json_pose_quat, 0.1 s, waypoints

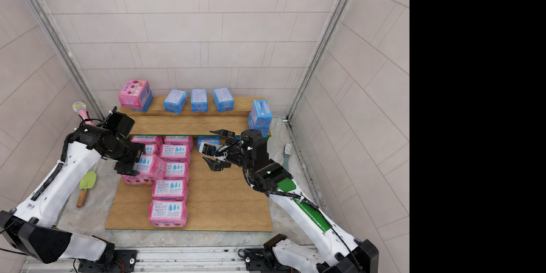R 306 -77 313, 61 74 -30, -68 29 -67, 92. L 278 182 242, 24 -22 -95, -94 18 -28, 69. Camera -105 -59 860, 64 0 -77, -1 -100 -1
{"right": {"position": [0.306, -0.077, 0.313], "rotation": [0.592, -0.595, 0.543, 0.032], "gripper": 0.092}, "left": {"position": [0.278, 0.182, 0.242], "rotation": [0.026, -0.619, 0.769, -0.161], "gripper": 0.069}}

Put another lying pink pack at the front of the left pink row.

{"right": {"rotation": [0.591, -0.595, 0.544, 0.032], "gripper": 0.093}, "left": {"position": [0.233, 0.236, 0.211], "rotation": [0.002, -0.678, 0.734, -0.042], "gripper": 0.028}}
